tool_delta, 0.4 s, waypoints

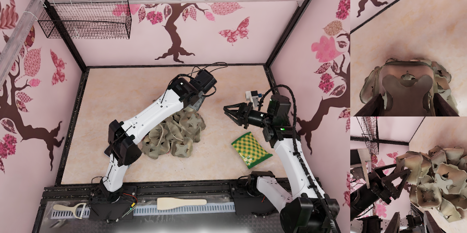R 213 664 401, -84 28 47, 30 95 -2, 29. L 61 684 480, 3 81 58, 88 25 -39, 65. Camera 917, 0 87 49, 100 0 0

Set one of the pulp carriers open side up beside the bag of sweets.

R496485521529492512499 L514511475466509467496
